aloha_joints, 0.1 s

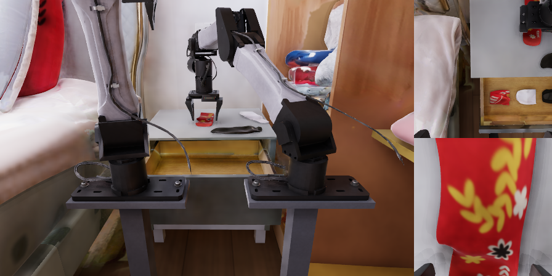R joints 23 150 139 -78 0 25, 464 41 345, 1 1 -100, -3 -100 -1, 78. L joints 12 76 99 -85 7 12, 270 201 638, 47 -1 -88, -3 -100 0, 91. Camera -409 -1 594, 93 4 -35, 3 -100 -3
[0.218, 1.322, 1.723, -1.484, 0.124, 0.216, 0.99, 0.410, 2.618, 2.426, -1.354, 0.008, 0.432, 0.85]

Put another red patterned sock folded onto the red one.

[0.218, 1.322, 1.723, -1.484, 0.124, 0.216, 1.00, 0.411, 2.613, 2.418, -1.364, 0.006, 0.425, 0.85]
